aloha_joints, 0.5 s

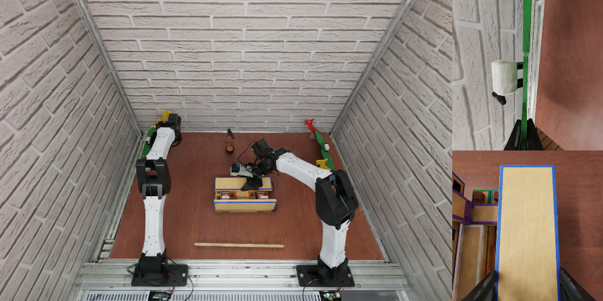R joints 30 114 88 -45 -29 -56, 347 -14 103, -1 57 -82, 100 1 -1, 63. L joints -1 142 134 -68 -50 9, 526 427 132, 16 76 -63, 2 -64 -77, 4. Camera -118 65 903, 63 0 -78, 0 -100 0
[-0.016, 2.484, 2.338, -1.179, -0.868, 0.158, 0.04, 0.515, 1.991, 1.535, -0.786, -0.513, -0.981, 0.68]

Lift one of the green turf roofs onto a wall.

[-0.016, 2.484, 2.337, -1.179, -0.868, 0.158, 0.00, 0.514, 1.999, 1.520, -0.768, -0.510, -0.984, 0.30]
